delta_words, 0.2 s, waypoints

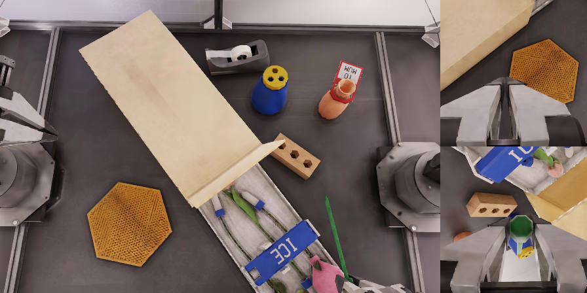R 208 563 -43, -37 79 48, -91 -41 -3, 15. L -228 431 152, 57 82 -1, -1 0 -100, 0. Camera 773, 1 95 30, 100 -1 0

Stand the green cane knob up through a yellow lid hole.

R left 8 up 13 away 49 tipnear 8 cw 12 tipleft 9 close 15 L right 0
